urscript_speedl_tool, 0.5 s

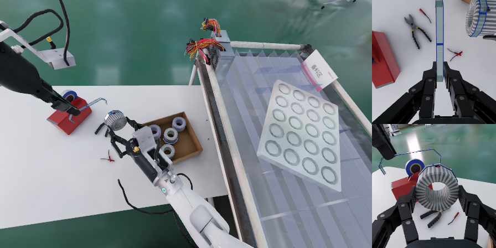R -154 521 265, -68 13 72, 74 16 66, 62. L -277 476 275, 24 97 9, 73 -11 -68, 10. Camera 717, 14 87 47, 99 -15 0

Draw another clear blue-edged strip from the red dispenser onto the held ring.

speedl(in_tool([0.000, 0.000, 0.000, 0.00, 0.00, 0.00]), a=5) # right
rq_move(138) # right
speedl(in_tool([0.071, 0.064, 0.010, -0.06, -0.01, 0.09]), a=5) # left
rq_move(243) # left
